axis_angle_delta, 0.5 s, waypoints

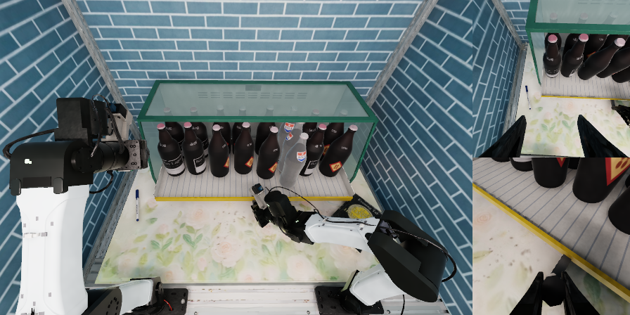R 301 -28 77, 62 46 -64, 61 -79 2, 23. L 288 322 401, 69 4 -72, 5 -100 0, 64. Camera -61 61 798, 65 -2 -76, -1 -100 1

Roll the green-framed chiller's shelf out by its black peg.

right position: -7.6 -0.1 -0.1; rotation: -0.28 0.65 0.71 2.1; gripper: 0.0
left rotation: 0.51 -0.23 0.83 0.1; gripper: 6.2
